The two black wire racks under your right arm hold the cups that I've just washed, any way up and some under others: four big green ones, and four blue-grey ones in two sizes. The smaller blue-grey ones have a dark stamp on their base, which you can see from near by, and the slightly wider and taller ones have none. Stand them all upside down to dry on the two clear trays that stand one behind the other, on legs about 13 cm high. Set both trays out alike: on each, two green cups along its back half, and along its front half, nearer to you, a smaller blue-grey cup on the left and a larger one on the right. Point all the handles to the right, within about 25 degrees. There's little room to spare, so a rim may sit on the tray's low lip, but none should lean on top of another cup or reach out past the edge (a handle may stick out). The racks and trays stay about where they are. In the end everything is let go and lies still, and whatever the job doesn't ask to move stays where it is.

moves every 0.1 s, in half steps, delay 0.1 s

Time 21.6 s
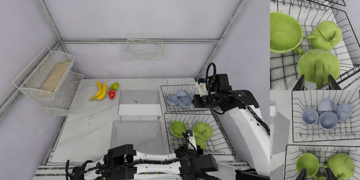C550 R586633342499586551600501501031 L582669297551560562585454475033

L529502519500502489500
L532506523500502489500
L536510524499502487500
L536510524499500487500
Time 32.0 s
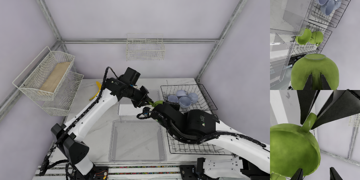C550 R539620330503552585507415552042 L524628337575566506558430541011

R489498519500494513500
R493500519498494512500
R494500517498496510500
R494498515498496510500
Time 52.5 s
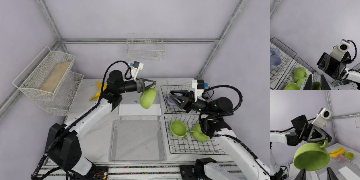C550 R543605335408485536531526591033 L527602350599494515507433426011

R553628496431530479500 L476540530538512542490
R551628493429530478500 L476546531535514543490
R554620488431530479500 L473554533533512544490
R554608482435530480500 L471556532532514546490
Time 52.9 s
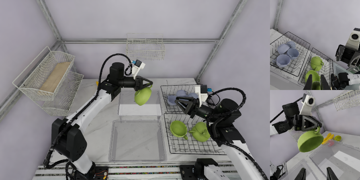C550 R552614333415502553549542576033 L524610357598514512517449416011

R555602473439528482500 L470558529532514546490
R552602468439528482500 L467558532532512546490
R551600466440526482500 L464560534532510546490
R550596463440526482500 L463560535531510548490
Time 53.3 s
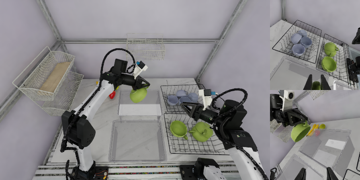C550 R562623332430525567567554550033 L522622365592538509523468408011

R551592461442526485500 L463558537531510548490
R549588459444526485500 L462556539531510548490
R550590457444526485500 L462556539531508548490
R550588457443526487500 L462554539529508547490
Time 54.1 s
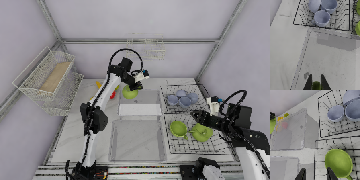C550 R581639326463563568586552499033 L514645379566574516521503402011

R550578452444528490500 L488538504499504519490
R550576452444530490500 L496510499501502509490
R546572451445530492500 L498484495
R549570450445532492500 L501472496505502498490
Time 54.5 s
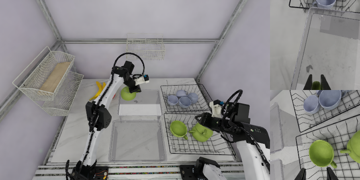C550 R590646323480579558588541475033 L511655381557581514519504402011

R549570448445534492500 L501470496505502498490
R547568447445534492500 L502470494504500495490
R542564450447530493500 L503472497504500495490
R535556451453528495500 L503476497
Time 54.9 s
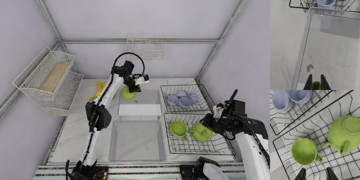C550 R599654320495591542584527452033 L511654381556582514518505402011

R528548453458524497500 L503474497
R514540456468516501500 L503474497
R507532458471512502500 L503474497
R502532460473510505500 L503474497504500495490
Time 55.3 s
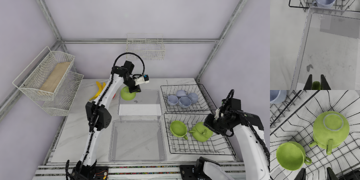C550 R605659318504595530578516440033 L511655380556582514518504402011

R502534460472510507500 L503474497
R502534460472510507500 L503474497
R500532460473510505500 L503474497
R498532461472508507500 L503474497
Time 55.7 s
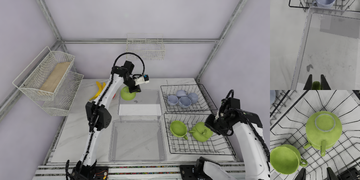C550 R608661317508597523575509434033 L511655380556582514518504402011

R496532460472508507500 L503474497
R492528463476506508500 L503474497
R488524464479504509500 L503474497
R485520465481502510500 L503476497
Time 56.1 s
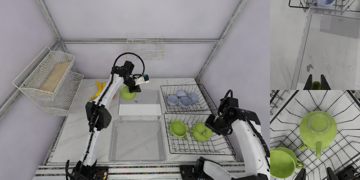C550 R610662316511598519572505431033 L511655380556582514518504402011

R483520464483500511500 L503476497
R483520466483500511500 L503476497
R483520466483500511500 L503476497
R481520465483498511500 L503476497
R481520465483498511500 L503476497
R481520465483498511500 L503476497
R481520465483498511500 L503476497
R481520465483498511500 L503476497
R481520465483498511500 L503476497
R482520468483498511500 L503476497
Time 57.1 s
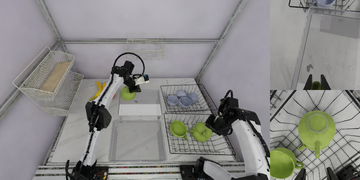C550 R610662315511598517572504430033 L511655380556582514518504402011

R484518475486498510500 L503476497
R488516481490500509500 L503476497
R490516486491500507500 L503476497
R492514488493500506500 L503476497
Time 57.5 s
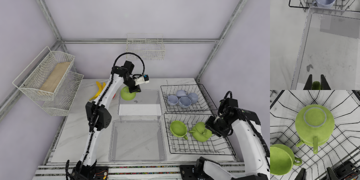C550 R609663313510599514571503430033 L511655380556582514518504402011

R491514490493498506500 L503478497
R491514490493498506500 L503480499
R491514490493498506500 L504482500
R491514490493498506500 L504482500
R491514490493498506500 L503482499
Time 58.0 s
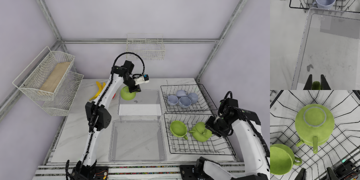C550 R609663313509599514571503430033 L511654380556581514518505402011

R493514491494498504500 L503484499
R495514492494498504500 L503484497
R495512492494498504500 L503484499
R495512492495498502500 L503484499
R495512492495498502500 L503484497
R495512492495498502500 L503484499
R494510493495498502500 L503484497
R494510493495498502500 L503484499
R494510493495498502500 L506494496
R494510493 L507504494505500498490
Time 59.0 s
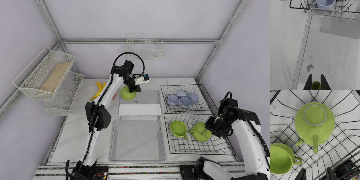C550 R609663312508599513571503430033 L511654380556581515518505402011

R494510493495498502500 L507504494
R496510494 L507504498507500498490
R498506495 L508500507510498497490
R499504497 L504502506507498498490
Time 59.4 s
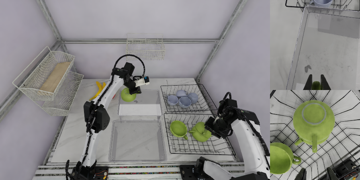C550 R608664312508599511571503430033 L512656378557581514517505402011

L502504507
L501504509
L498504506
L499504504
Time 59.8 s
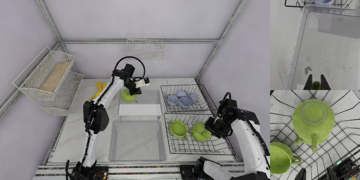C550 R608664312508599511571502430033 L512658379557581515517506402011

L499502504
L498498506
L498494506
L498492506
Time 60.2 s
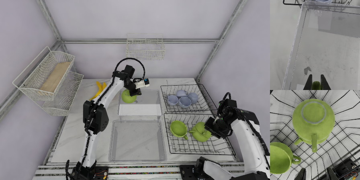C550 R608665311507599511571502430033 L512660379557581515517506402011

L497492503
L497492503
L497492501
L497494503
L497494501
L497494501
L497494501
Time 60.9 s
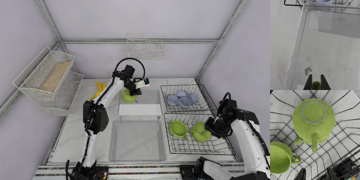C550 R608665311507599511572503430033 L512660379557580515517507402011

L497492503
L497492501
L497492501
L497492503
L497492503
L497492501
L497492501
L497492503
L497492503
L497492501
L497492501
L497492503
L497492501
L497492501
L497492503
R501520503500502504500 L497492501
R500540506498502510500 L497492501
R501552509498502510500 L497492503
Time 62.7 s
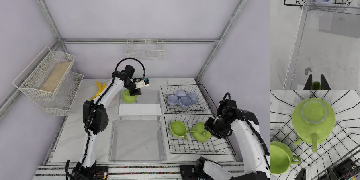C550 R608665311507599511572502430033 L512660379557580515517507402011

R505548517502500507500 L497492503
R506530519507500505500 L497492503
R507524522508500501500 L497492501
R506520519508500501500 L497492501
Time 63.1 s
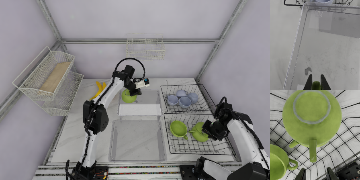C550 R608674311502600507571504430033 L512660379557580515517507402011

R505520515506500500500 L497492501
R506516513 L497494501
R506514513 L497496503
R506516513 L497496501
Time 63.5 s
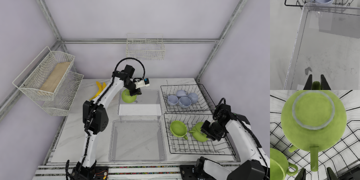C550 R608677312501600508571505430033 L512659379557580516517507402011

R505518510
R505514510
R505506510
R505502510
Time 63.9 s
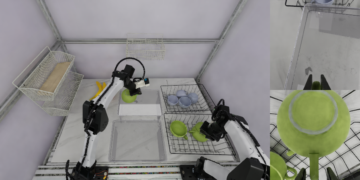C550 R608680312501600508571505430033 L512659379557580516517507402011

R504500508
R504500506
R502500505
R502500505
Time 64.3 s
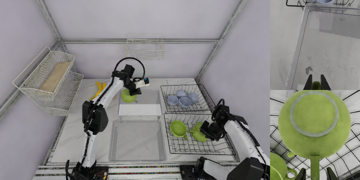C550 R608680313501600509571505430033 L512659379557580517518508402011

R502500505
R502500505
R502500505
R503500503
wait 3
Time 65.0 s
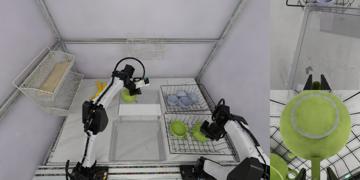C550 R608680313501600510571506430033 L512659379557580517518508402011

hold
R500500500500500500467 L500502500500500500518
R500500500500500500467 L500502500500500500518
R500500500500500500487 L500502500500500500516
R500500500500500500490 L498510499
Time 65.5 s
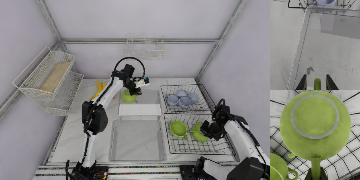C550 R608680313501600510571506430011 L512657379558580519518510402027

R500500500500500500490 L499520497494500504500
R500500500500500500490 L499522497492500504500
L499524497492500504500
R507470494 L489500494492500504500
R513440488 L482478491492500504500
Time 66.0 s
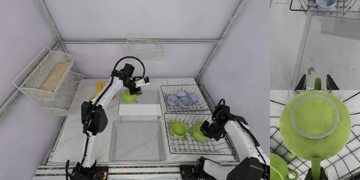C550 R608680313501600510571506430011 L512656379558579519518511402028

R520412482501500498490 L474460484493498502500
R523390483504498495490 L465460479493498502500
R521386484507496494490 L455474455489496500500
R515388482507494494490 L444468445491492497500
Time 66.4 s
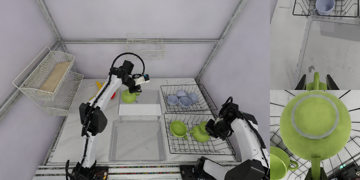C550 R611670311500600509569507428011 L511649377558579520518512402028

R505404487506490496490 L437466434492490493500
R496418492508486496490 L444462439497488486500
R492434497508484496490 L458474452497490486500
R484446509511480498490 L462482454495490485500
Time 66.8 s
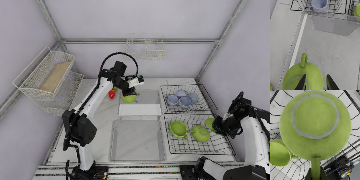C550 R613658310501599511572507431011 L501641365559578523523510403028

R477452521513474499490 L462486454493490485500
R472454530516472497490 L459488451491490484500
R466456539518466498490 L456480447494490483500
R464460544520466497490 L456476445494490483500
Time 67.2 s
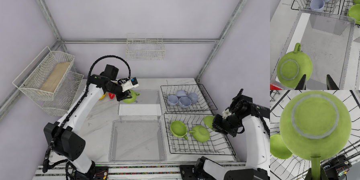C550 R610654311499599513578509438011 L495637357561575526529509405028

R466464545520466499490 L458480446494490483500
R465464549522464498490 L461480445491490484500
R465460553526464499490 L459484444491490484500
R466460558529464498490 L461486445488490485500
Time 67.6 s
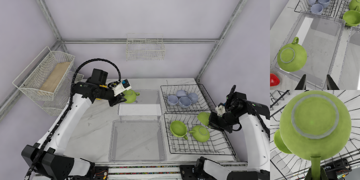C550 R604652315495599516588512454011 L487629346565569532536510407028

R464458561529464498490 L458488442487490484500
R466460564530464498490 L459488438487492484500
R466458564530464500490 L459494438484492486500
R463458565530464500490 L460494434482492485500
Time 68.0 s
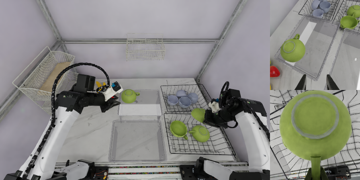C550 R599651320491598519594515471011 L479623336567563539543510410028

R460456566532462501490 L459492433480492484500
R459456566532462501490 L460496434480494484500
R455456571533458502490 L478506456481498487500
R448454577535452502490 L496516475480504490500
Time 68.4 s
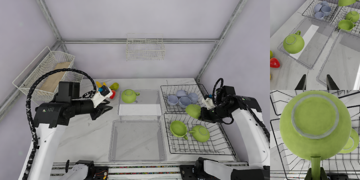C550 R594650325486597522598517488011 L471618326567559545550508414028

R440452582537446503490 L507524494481508493500
R436450585539444504490 L505526504481506495500
R434450586538444506490 L504524508482504496500
R435450585540444506490 L502522507484504496500
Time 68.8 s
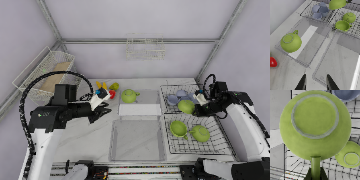C550 R587650332480595524598518510011 L471617323569558543550506413028

R433450584540442508490 L501522509485504494500
R429450582540442508490 L503522510485504494500
R426448584540442508490 L503522510485504494500
R425448581541440511490 L503522510486504497500
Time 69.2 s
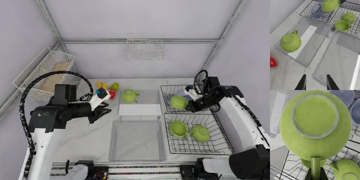C550 R579649341471593525590518539011 L471617323569558543549505413028

R424448578539440510490 L503522510486504497500
R424450578538440512490 L501522509486502497500
R420450577538440512490 L501522509486504497500
R420452573538440514490 L503522510486504497500
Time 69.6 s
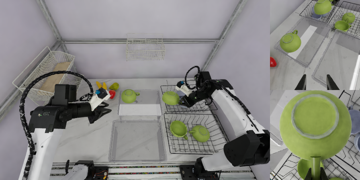C550 R571649351463590523577515562011 L471617323569558543549505413028

R419452570538440514490 L503522510486502497500
R417452567536438513490 L501522509484502496500
R417452567535438515490 L501522509484502496500
R416454560532438516490 L503522510486504497500
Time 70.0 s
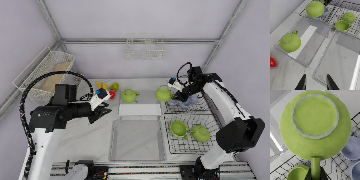C550 R562649361456587520557510582011 L471618323569558543549505413028

R417460550529438515490 L503522510486502497500
R420462543524440515490 L501522509484502496500
R435462525518454515490 L501522509486502497500
R441468514514460514490 L503520510486504497500
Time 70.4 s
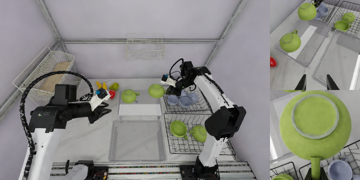C550 R555649370451585517536502593011 L471618323569558543549505413028

R447474506510464514490 L503520510486502497500
R446474508508466514490 L501520509486502497500
R452482503505474515490 L501520509486502497500
R460484494501480513490 L501520509486502497500
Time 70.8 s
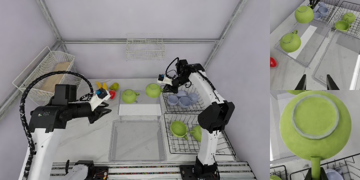C550 R550651375448585511519499598011 L471618323569558543549505413028

R466482489500486513490 L501520509486502497500
R465480491500488513490 L503520510486502497500
R463480495500488513490 L503520510486502497500
R466480494500488513490 L501520509486502497500
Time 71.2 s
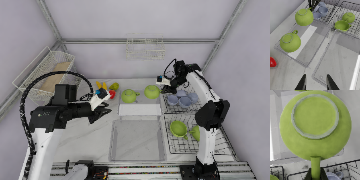C550 R549654376449585506514501599011 L471618323569558543549505413028

R466480494500490513490 L501520509486502497500
R469474491500492513490 L501520509486502497500
R469470491501494513490 L503520510486502497500
R471464491503494514490 L501520509486502497500
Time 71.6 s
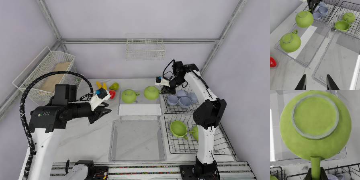C550 R548656376449586504512503599011 L471618323569558543549505413028

R471464491503494514490 L501520509486502497500
R471464491503494514490 L501520509486502497500
R471464491503494514490 L501520509486502497500
R471464491503496514490 L503520510486504497500
R470466493503496514490 L501518509487502495500
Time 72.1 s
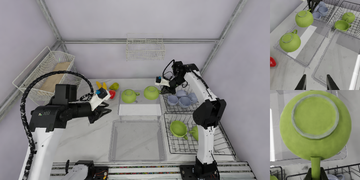C550 R548656376449586503511503599011 L471618323569559542549504413028

R471466491503496514490 L500512504491502497500
R471466491503496514490 L500506500
R470466493503496516490 L503504499
R470466493503496514490 L502504501
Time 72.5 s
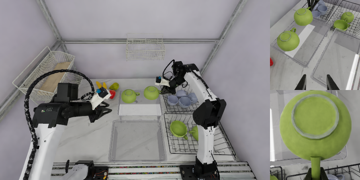C550 R548656376449586503511503599011 L471620324570560540549501413028

R470466493503496514490 L502504501
R470466493503496514490 L502504501
R471466491503496516490 L502504501
R471466491503496514490 L502504501
R473466492503496514490 L502504501
R477468494504496512490
R479468494504496512490
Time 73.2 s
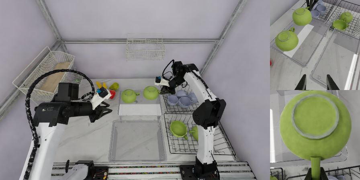C550 R547656375448585503511503599011 L472620324570560538548499413028

R479468494504496512490
R479468494504496512490
R479468494504496512490
R479468494504498512490
R481470495503498510490
R487476495502498507490
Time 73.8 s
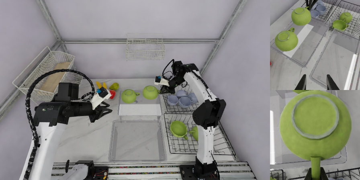C550 R546655375446584503510503599011 L472620324571560538548499412028

R492478497502500505490
R495486496
R495492496
R495492496
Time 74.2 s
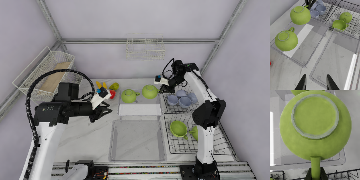C550 R545653375445583504509502600011 L472620324571560538548499412028

R497504497
R497518497
R500530496
R501528498
R499510502509500505490
R498494506513500505490
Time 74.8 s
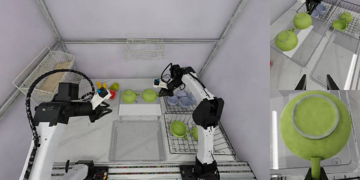C550 R545662374445584499509508599011 L472620324571560538548499412028

R500494504511500504490
R499500502509500503490
R502502501508500503490
R503506499
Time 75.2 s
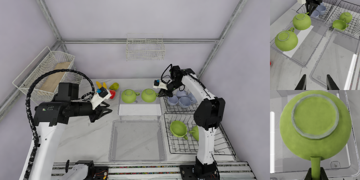C550 R544663375444583501509505600011 L472620324571560538548499412028

R504504500
R505504498
R507502498
R507502498
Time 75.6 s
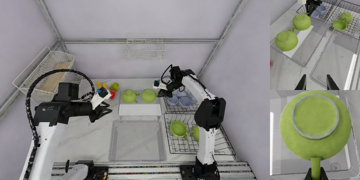C550 R544664375442582502508503600011 L472620324571560538548499412028

R507502498501504496519
R507502498501504496519
R507502498501504496515
R510502495
